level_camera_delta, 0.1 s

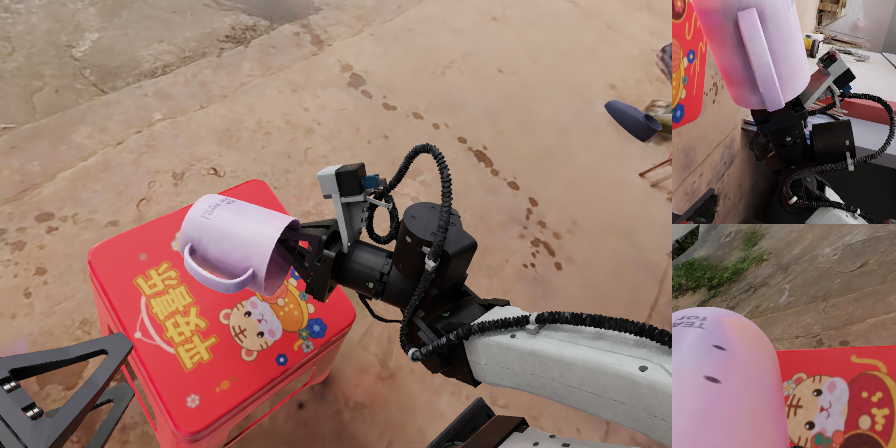R 54 435 228, -86 30 41, 51 45 73, 6. L -69 343 46, 64 23 74, 5 -97 26, 78. Camera 544, 24 84 49, 96 -28 0

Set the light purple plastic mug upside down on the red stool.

R489466501526482515494 L507507510498499498499
